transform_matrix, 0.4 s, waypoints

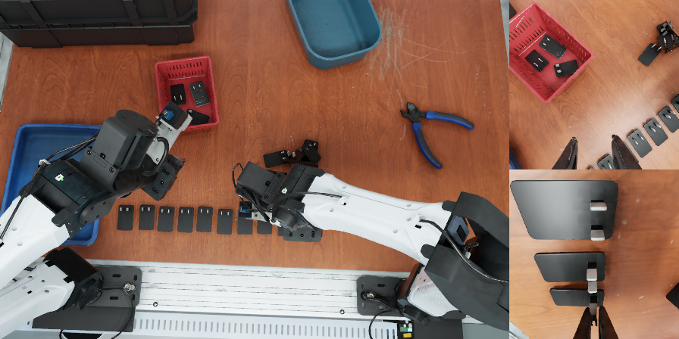R 145 -104 31, 10 -20 -98, 99 -1 10, 8. L 221 144 131, 46 -33 -82, -58 -82 0, 30. Camera 8 4 855, 26 -1 -96, 4 -100 2
right matrix: 0.028 0.995 0.097 0.145 0.980 -0.009 -0.199 -0.104 -0.197 0.101 -0.975 0.031; gripper: 0.008
left matrix: 0.671 -0.578 0.464 0.221 -0.474 -0.816 -0.332 0.144 0.570 0.003 -0.821 0.131; gripper: 0.030

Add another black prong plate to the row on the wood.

right matrix: 0.023 0.996 0.091 0.145 0.979 -0.004 -0.205 -0.104 -0.203 0.094 -0.975 0.031; gripper: 0.019
left matrix: 0.675 -0.574 0.463 0.220 -0.472 -0.819 -0.328 0.144 0.568 0.003 -0.823 0.131
